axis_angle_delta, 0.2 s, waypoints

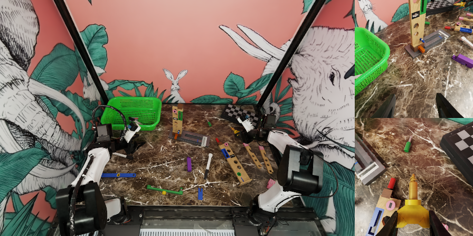R 401 -309 115, 54 41 -73, 54 -84 -7, 39. L 315 243 181, 55 -65 -52, -77 -64 -1, 55. Camera -122 54 879, 64 0 -77, 1 -100 1

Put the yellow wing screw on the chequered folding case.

right position: 3.8 -2.8 -2.2; rotation: -0.50 0.22 -0.84 9.9; gripper: 0.0
left position: 0.0 0.0 0.0; rotation: -0.77 -0.28 -0.58 0.1; gripper: 5.6
